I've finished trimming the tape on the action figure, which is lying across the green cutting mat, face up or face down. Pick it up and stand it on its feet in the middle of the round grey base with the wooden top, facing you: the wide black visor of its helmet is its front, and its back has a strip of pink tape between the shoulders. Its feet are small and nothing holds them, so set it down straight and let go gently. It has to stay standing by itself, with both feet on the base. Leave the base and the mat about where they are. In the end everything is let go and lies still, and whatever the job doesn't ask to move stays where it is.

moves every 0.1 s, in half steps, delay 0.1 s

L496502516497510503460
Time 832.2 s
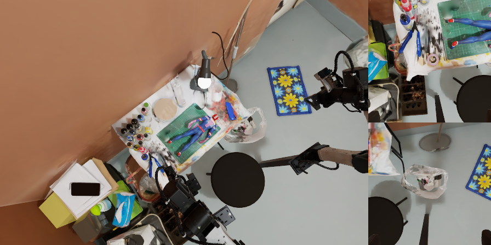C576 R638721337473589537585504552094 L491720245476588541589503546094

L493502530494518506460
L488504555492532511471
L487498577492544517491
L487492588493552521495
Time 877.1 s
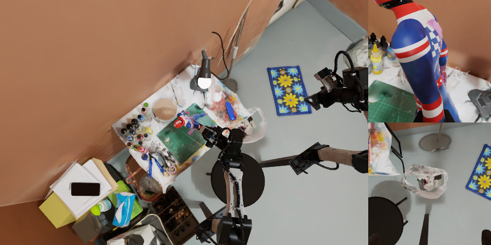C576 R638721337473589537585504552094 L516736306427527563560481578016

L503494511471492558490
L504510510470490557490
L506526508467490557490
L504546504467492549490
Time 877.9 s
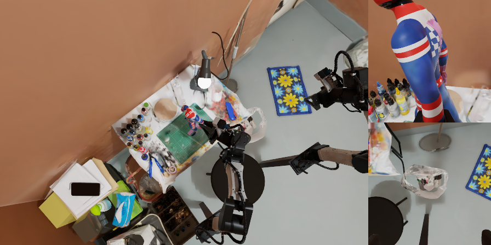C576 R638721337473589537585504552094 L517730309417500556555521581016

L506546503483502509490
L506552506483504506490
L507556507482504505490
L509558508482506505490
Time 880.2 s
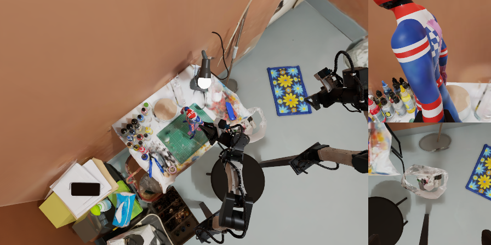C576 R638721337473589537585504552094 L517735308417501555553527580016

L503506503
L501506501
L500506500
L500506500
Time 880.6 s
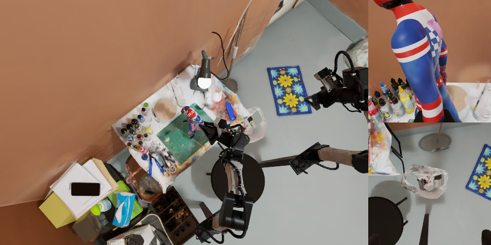C576 R638721337473589537585504552094 L517735309417501556554527579016

L500512500
L500516500
L500516500
L500516500
L500512500
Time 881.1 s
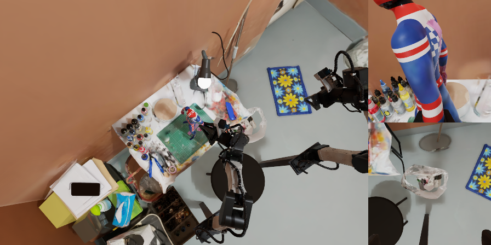C576 R638721337473589537585504552094 L517737309417502556554530578016

L500508500
L500508500507500498490
L500506500508500500490
L500504500510498498490
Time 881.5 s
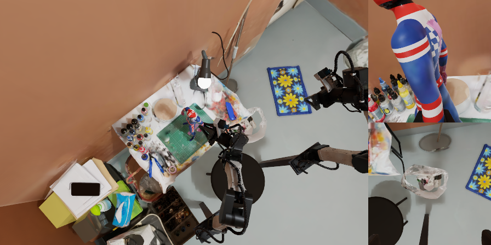C576 R638721337473589537585504552094 L518741309418503557555531578016

L499504499508498497490
L499502499508498497490
L500500497510498498490
L500504497510498498490
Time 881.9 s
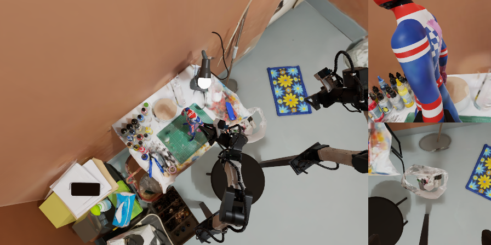C576 R638721337473589537585504552094 L518743309418502557555532578016

L500508497508498497490
L497506497507498498490
L497504497508498497490
L497506497510498498490
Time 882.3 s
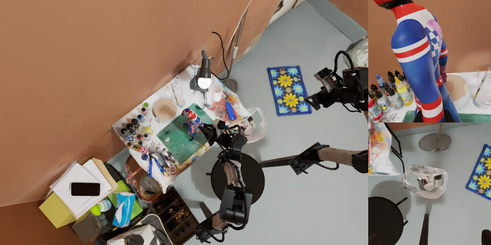C576 R638721337473589537585504552094 L518745309418502557555532578016

L497506497508498497490
L497508497508498497490
L497512497507498498490
L497514497507498498490
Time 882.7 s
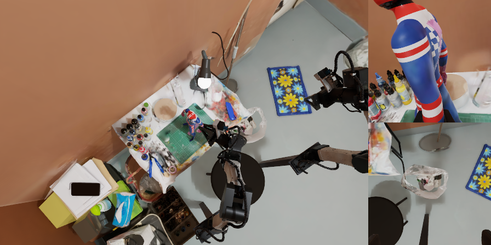C576 R638721337473589537585504552094 L518746309418502557555531578016

L497518497503498500490
L497520497
L500500500500500500490
hold
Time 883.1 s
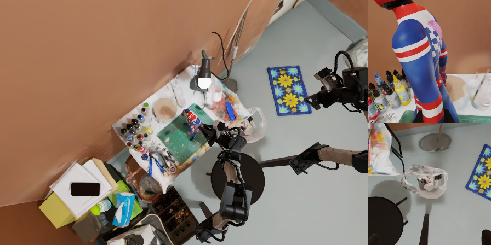C576 R638721337473589537585504552094 L518747309418500557555529579016

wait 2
L500506500497500500490
L500514500494500500490
L499514499494500500514
L500512500494500500505
L500512500494500500500
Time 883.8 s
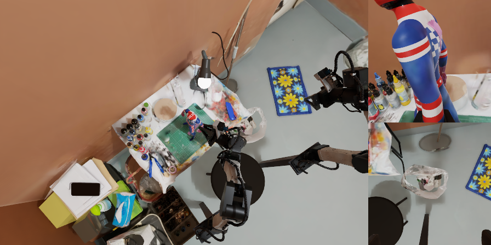C576 R638721337473589537585504552094 L518747309418500557555529579020

L500512500494500500500
L499512499494500500500
L500512500494500500500
L500512500
L500512500494500500535
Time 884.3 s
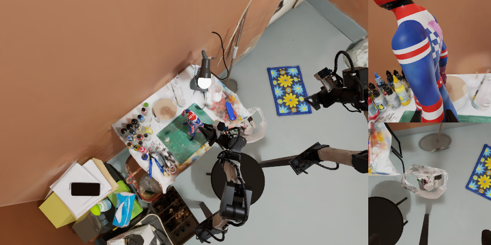C576 R638721337473589537585504552094 L518747309418500557555529579021

L500512500494500500535
L500512500494500500518
L500512500
L499508499
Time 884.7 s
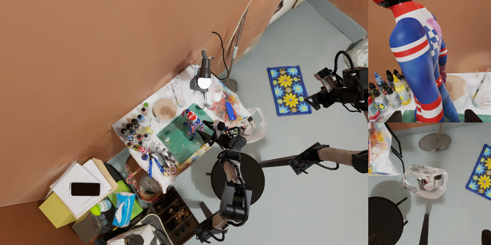C576 R638721337473589537585504552094 L518747309418501557555530578055

L499506499
L521506484
L542506471
L552506450499508499500
